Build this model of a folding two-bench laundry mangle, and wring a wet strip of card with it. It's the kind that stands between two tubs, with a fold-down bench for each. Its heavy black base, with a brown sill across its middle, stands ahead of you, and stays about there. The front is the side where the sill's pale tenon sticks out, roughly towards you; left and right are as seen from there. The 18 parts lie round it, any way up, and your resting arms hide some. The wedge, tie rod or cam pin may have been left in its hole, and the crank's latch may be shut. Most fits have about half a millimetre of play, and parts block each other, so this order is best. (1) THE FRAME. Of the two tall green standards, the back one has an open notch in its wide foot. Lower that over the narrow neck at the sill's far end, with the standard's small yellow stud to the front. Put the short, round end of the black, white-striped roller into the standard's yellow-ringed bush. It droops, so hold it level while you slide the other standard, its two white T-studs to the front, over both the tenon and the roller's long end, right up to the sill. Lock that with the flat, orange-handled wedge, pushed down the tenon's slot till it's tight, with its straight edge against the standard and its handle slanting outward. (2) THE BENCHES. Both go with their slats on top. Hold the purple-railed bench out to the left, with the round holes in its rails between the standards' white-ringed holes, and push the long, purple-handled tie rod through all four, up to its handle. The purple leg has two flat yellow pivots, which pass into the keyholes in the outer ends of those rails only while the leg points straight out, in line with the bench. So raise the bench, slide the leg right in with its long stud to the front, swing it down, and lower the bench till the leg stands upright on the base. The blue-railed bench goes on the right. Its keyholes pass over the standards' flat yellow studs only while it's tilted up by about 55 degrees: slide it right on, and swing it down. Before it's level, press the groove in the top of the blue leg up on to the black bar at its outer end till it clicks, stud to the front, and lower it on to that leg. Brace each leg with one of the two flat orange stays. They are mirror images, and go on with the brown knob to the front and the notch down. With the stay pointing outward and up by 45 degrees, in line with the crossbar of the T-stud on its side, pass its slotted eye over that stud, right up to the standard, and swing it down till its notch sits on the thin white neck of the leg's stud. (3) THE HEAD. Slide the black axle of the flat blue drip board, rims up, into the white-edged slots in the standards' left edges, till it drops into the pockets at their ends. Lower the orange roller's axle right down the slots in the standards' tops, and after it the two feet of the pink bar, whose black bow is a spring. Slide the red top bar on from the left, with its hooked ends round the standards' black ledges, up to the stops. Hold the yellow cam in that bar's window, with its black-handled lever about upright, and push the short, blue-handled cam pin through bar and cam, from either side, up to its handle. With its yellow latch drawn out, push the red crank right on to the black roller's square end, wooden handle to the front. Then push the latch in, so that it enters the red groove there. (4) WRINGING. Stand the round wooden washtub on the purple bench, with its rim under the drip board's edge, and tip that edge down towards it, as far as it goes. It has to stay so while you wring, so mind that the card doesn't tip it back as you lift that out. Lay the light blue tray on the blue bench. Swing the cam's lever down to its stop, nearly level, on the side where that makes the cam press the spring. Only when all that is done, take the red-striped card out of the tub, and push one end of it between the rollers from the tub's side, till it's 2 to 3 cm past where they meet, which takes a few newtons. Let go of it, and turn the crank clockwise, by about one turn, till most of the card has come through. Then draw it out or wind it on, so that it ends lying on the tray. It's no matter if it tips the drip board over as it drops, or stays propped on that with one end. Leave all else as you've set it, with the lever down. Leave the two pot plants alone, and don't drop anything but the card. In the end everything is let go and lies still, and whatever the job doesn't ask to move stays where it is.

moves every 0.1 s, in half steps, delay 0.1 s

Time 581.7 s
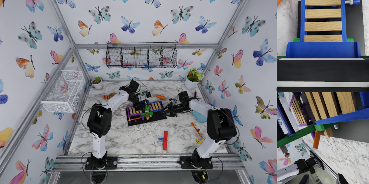C551 R543695355414551499549583473035 L509692373554583510519500402082

L502496498
L502496498
L502496500
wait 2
L496506496498500504490
L492518492494500506490
L488522493494498504490
L486526495496498500490
L486528495496498498490
L484530493496496498490
